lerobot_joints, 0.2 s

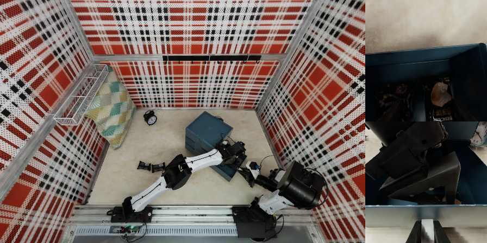R joints -43 90 20 -26 -68 -95, 216 -293 39, 61 69 -37, 75 -67 -1, 13. L joints -64 149 133 -40 -3 -16, 281 -261 39, 28 -48 -83, -76 -64 12, 56. Camera -120 49 895, 64 0 -77, 0 -100 0
{"right_j1.pos": -42.7, "right_j2.pos": 89.5, "right_j3.pos": 20.3, "right_j4.pos": -26.4, "right_j5.pos": -67.6, "right_j6.pos": -95.4, "right_grip.pos": 15, "left_j1.pos": -64.4, "left_j2.pos": 149.4, "left_j3.pos": 132.7, "left_j4.pos": -40.2, "left_j5.pos": -2.6, "left_j6.pos": -15.9, "left_grip.pos": 64}

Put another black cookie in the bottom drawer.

{"right_j1.pos": -42.7, "right_j2.pos": 89.5, "right_j3.pos": 20.3, "right_j4.pos": -26.4, "right_j5.pos": -67.6, "right_j6.pos": -95.4, "right_grip.pos": 0, "left_j1.pos": -65.5, "left_j2.pos": 140.3, "left_j3.pos": 129.8, "left_j4.pos": -49.3, "left_j5.pos": -2.2, "left_j6.pos": -17.0, "left_grip.pos": 64}
